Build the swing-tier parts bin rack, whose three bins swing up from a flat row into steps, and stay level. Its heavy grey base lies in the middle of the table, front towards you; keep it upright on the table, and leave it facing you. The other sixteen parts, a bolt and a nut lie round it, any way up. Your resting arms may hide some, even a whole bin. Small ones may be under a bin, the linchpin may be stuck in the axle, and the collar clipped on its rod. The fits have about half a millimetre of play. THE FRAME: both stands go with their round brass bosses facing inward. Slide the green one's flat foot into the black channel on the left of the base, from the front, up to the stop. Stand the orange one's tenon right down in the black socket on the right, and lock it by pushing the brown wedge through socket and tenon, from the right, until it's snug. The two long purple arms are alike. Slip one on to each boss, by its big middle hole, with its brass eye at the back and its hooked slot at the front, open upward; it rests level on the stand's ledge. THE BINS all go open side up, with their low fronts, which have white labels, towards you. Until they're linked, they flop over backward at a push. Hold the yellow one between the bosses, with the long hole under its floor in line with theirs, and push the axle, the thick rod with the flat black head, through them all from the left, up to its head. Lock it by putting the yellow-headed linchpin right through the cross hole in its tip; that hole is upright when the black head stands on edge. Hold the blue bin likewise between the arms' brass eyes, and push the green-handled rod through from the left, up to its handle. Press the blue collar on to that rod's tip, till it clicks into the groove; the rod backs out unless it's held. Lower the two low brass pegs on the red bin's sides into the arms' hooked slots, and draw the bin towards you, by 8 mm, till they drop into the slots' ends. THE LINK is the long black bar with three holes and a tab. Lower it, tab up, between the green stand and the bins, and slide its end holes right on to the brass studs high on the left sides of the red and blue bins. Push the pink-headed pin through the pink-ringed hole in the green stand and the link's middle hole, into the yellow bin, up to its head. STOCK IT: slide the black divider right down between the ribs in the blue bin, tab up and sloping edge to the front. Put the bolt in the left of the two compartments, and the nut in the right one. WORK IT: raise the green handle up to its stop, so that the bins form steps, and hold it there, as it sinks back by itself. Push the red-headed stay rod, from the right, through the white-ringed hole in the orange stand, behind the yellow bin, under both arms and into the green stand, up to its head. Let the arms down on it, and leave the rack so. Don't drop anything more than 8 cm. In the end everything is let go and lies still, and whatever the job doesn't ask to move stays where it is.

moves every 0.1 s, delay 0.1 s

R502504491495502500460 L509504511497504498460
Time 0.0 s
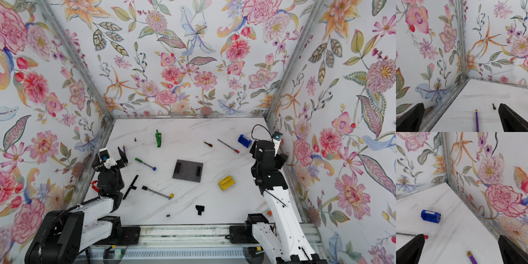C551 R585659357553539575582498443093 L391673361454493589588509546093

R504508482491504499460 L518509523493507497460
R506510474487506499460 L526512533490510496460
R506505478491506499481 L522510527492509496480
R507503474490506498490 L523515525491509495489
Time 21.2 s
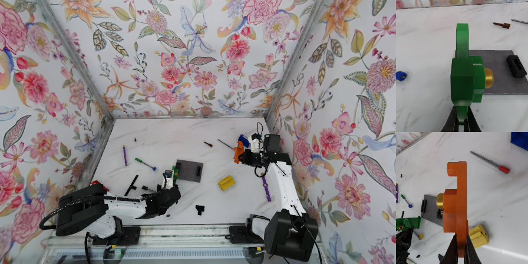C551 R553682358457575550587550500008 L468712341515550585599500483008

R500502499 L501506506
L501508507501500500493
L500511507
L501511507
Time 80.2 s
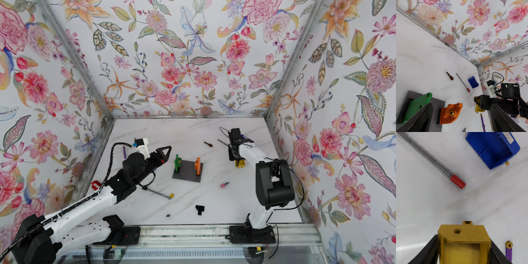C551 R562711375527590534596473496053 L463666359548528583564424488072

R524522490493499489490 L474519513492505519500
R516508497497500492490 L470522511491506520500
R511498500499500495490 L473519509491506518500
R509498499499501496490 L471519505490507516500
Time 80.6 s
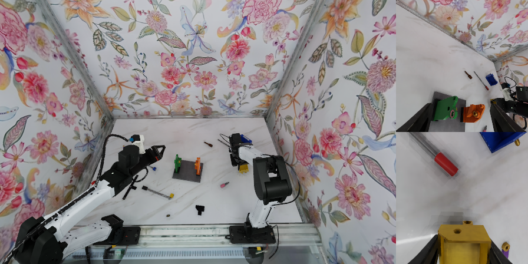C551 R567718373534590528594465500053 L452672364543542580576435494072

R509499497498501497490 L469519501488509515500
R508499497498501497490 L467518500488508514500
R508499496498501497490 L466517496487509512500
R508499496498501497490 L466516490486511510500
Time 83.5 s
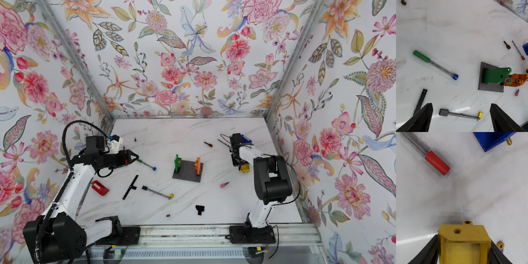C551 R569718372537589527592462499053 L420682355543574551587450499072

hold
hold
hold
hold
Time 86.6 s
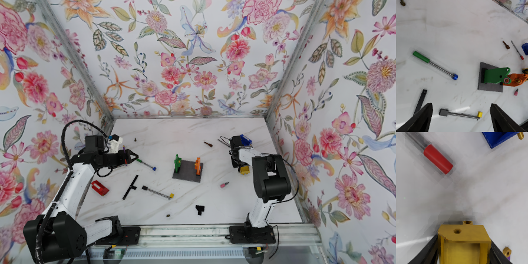C551 R569722372537588529592462499053 L420681356544574551586449499072

R499498500500500500514
R500498500
hold
hold
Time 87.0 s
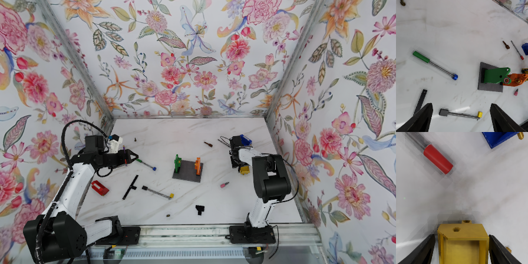C551 R569722372537588529592462499066 L420681356544574551586449499072

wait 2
R497496499 L492510509498497504460
R495493499 L484519517496494509460
R494492499 L480524521496492512478
R494486498 L474526524497490515500
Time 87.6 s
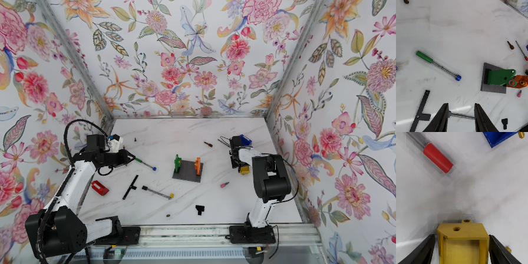C551 R569722372537588529592462499066 L419684357542576549587451501033

R492480499 L471525525498489517500
R491476500 L472522524498489516500
R489469498503500500500 L470523524498488517500
R488465493 L469523525499487518500
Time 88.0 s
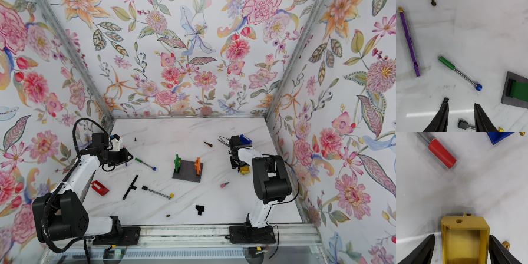C551 R568720371537589527592462501066 L411693363528584547592463511033

R490468491 L472520522499489516500
R492470480502501500460 L472520520499489516500
R495473469501502499460 L472518519500489516500
R495474459501502499478 L471518519500488517500
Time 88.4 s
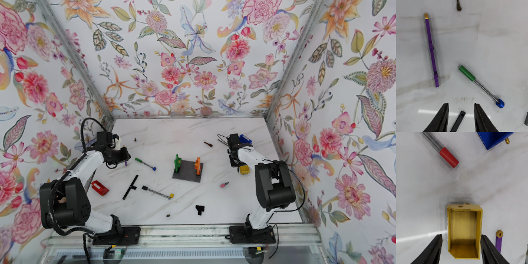C551 R565713369536589529593462501049 L403701368512589545595476521033

R497482466 L479513515500491513500
R498488464499501500500 L480518514500491513500
R499492461 L480523513501491513500
R498492454499500501500 L480531513500491513500
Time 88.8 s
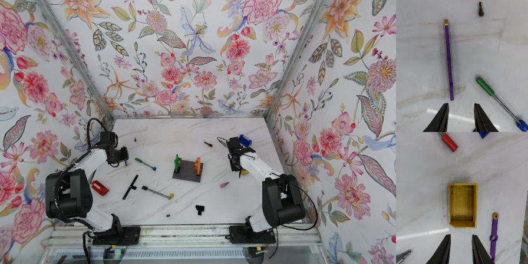C551 R563706358535589530593463500027 L396708373497590543595489529033

R488490479501497504500 L485524507500493510500
R479491505502494508500 L491516501500495507500
R471494525502491511500 L495506499501496505500
R466492536504489513500 L497504498500497504500
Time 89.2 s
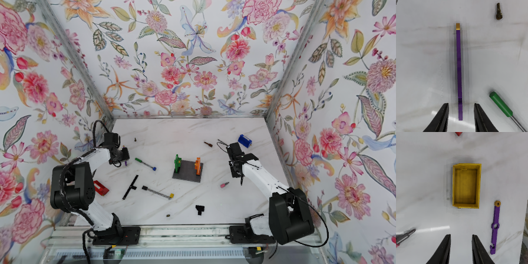C551 R562704351532589531594465502027 L392714376489590542594496534033

R464489542506488513500 L499505496499497503500
R464488543507487513500 L499506495499497503500
R472490532506490510500 L500506495499498503500
R472489531506489510500 L500506495499498503500
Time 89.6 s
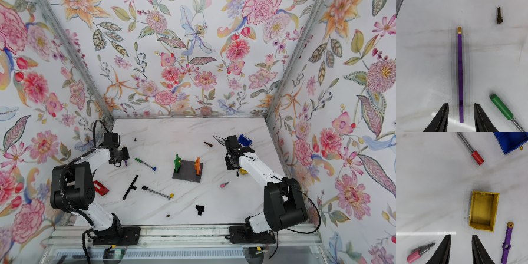C551 R554704361520591536596475510027 L391713376488589543594496534033

R470488533507488511500 L500506495499498503500
R465486541508487512500 L500506495499498503500
R471487533507489510500 L500506495498498503500
R470487534507488510500 L500507494498498502500
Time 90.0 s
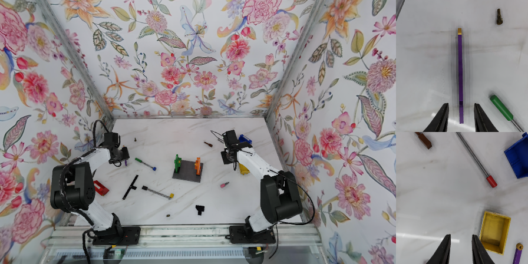C551 R546702370508591541597483519027 L391713377487589544594497534033

R468486534508487510500 L500507494498498502500
R464484541509485511500 L500507494498498502500
R470486532508488509500 L501507494498498502500
R470485533509487510500 L500507494498498502500
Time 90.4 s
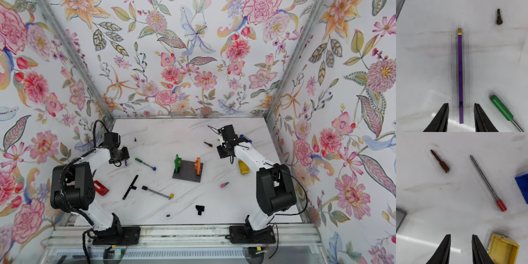C551 R539701379497589545595489528027 L391713377487589544594497534033

R468485534510486510500 L500506495498498502500
R466485537510485511500 L500506495
R469493538511482513500 L500506495
R473500536512479515500 L500506495
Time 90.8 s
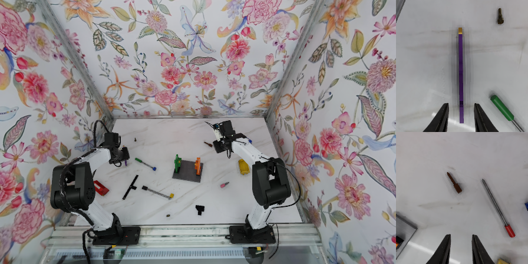C551 R531700389483585549592495540027 L391713376486589543594497535033

R481508533512477516500 L500506495
R485511530514475517500 L500506495
R487511524516474517500 L500505496
R488511518517474517500 L500504497
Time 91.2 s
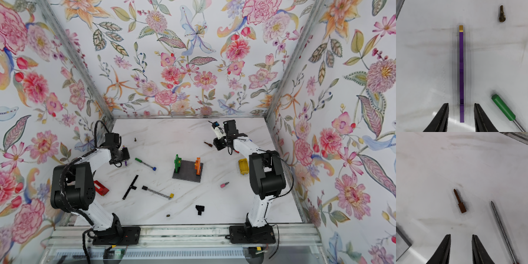C551 R528705399464578551584503555027 L391714376485589542593498536033

R490508513519474517500 L500502499
R492504511521474516500
R492502507519478513500
R490500505516482511500
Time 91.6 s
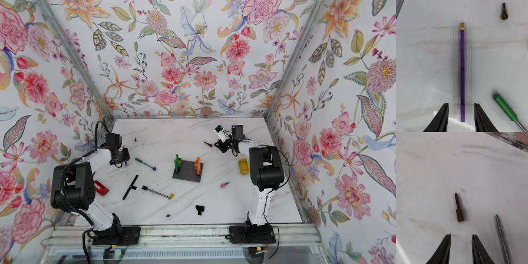C551 R530713402444566550571506570027 L391714375485590542593499536033

R489500502513485508500
R490500501511488507500
R493502500509491506500
R495503500507492506500
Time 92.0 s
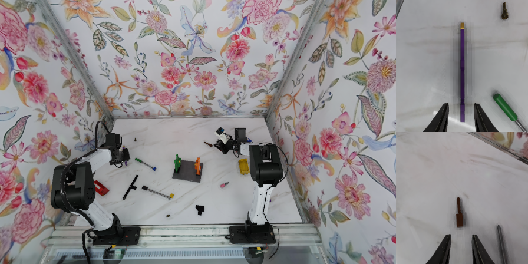C551 R529715404435557550563503578027 L391715375485590542593499536033

R496504499506493505500
R496504499506493505500
R496501499505494504500
R495499499503495504500
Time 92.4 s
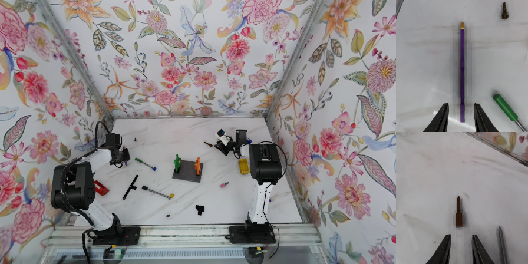C551 R529717404432554550560501580027 L391715375485590542593499536033

R495497498502496503500
R495497498502496503500
R495498498502496503500
R495498498502497503500
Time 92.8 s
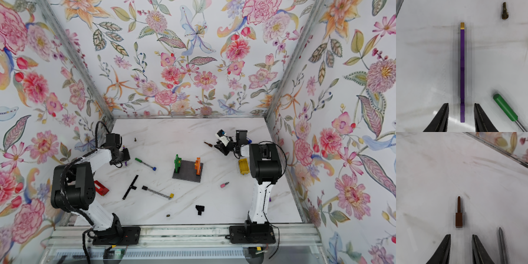C551 R529717404431553550559500581027 L391715375485590542593499536033

R495498498501497503500
R496499498501497503500
R496499498500497503500
R495499498500497503500
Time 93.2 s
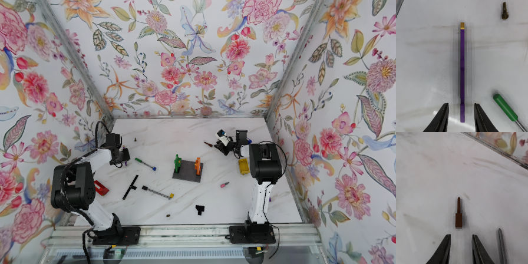C551 R529717404431552550558499581027 L391715375485590542593499536033

R495499498500497503500
R496499498501497503500
R496499498501497503500
R496499498501497503500
R496499498500497503500
R496499497500497503500
R496499498500498502500
R497499498
R497499499
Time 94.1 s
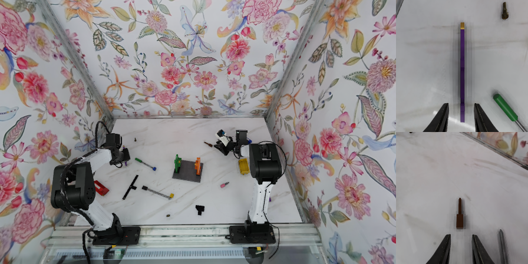C551 R528717404430551550558500582027 L391715375485590542593499536033

R497499499
R497499499
R497499499
R497499498
R497499499
R498500499
R498500499
R498500499
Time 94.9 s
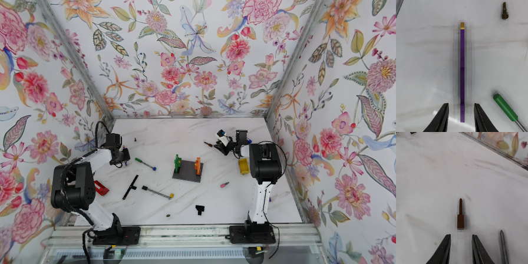C551 R528716404429551549557500582027 L391715375485590542593499536033

R494504501 L499508503
R490508503 L498516507
R487512505 L496519508501499500500
R487512507 L495517507
R485508509 L494512508
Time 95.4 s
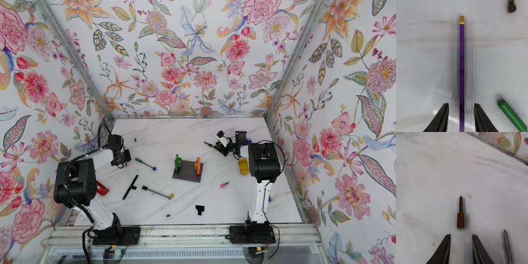C551 R528719404429551549557501582027 L391719376485590540593500536033

R487504511 L495509510503499500500
R491499512 L496506508
R493499512 L496503505
R493500511 L497499504
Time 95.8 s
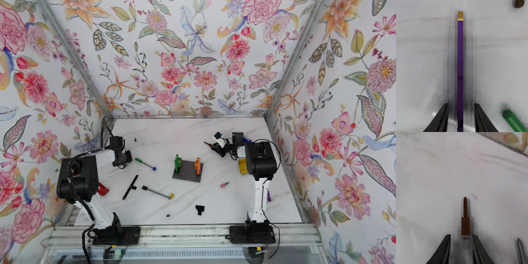C551 R524723405428551547556502583027 L391724378485590541593499536033

R493502510 L497498503
R492503509 L497499502
R492503510 L497499501
R492502511 L497499501
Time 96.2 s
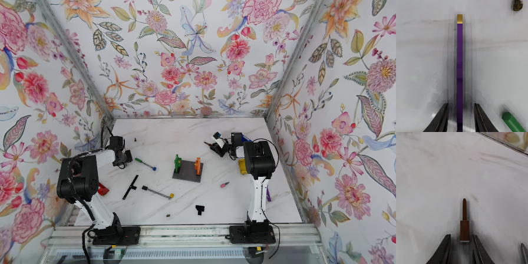C551 R523725406428551548556502583027 L391724378485590542593499536033

R493500510 L497499501
R495498508 L497499501
R496499506 L497499501
R497499505 L497499501
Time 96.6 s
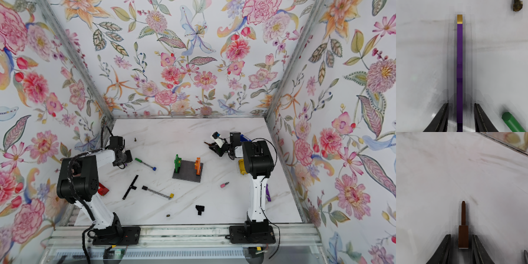C551 R521725407428550548556501583027 L391724378485590542593499536033

R497498505 L498499501
R497499505 L498499501
R497499505
R497499505
R497499505
R497499505
R497499504
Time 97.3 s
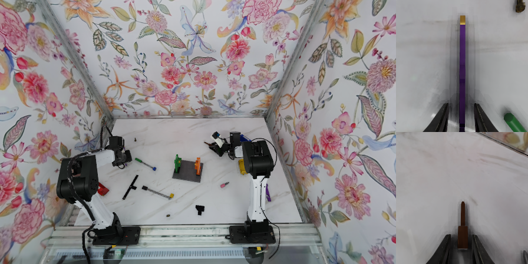C551 R521725407428550548556501583027 L390724378484589542593499537033

R498499503
R499499502
R500499502
hold
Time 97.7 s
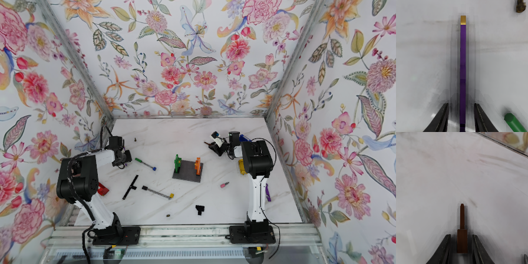C551 R521725408429550549557500582027 L390724378484589542593499537033

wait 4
R500499500500499500474 L500499501500500500467
R500499500500499500474 L500499501500500500467
R500500499500499500490 L500499501500500500488
R500501498499499500490 L500499501500500500495
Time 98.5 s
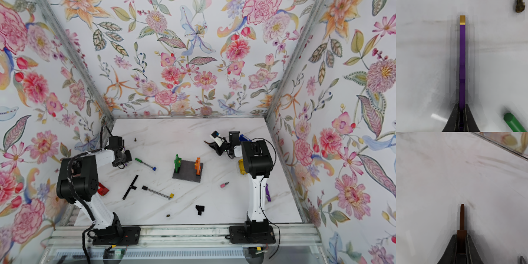C551 R521725409429550550557500582011 L390724378485589542593499537006

R500502497499499500490 L500499501500500500495
R500501498 L500499501500500500495
R500502497
R500502497
R500502497
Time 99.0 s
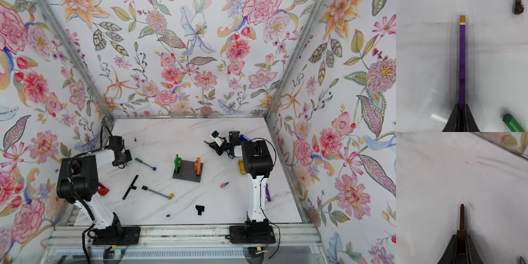C551 R521725409429550550557500582011 L390724379485589542593499537006

R500501497
R500501497
R500502497
R500502497
R500501497
R500501497
R500501497
R500501497
R500501497
R500501498
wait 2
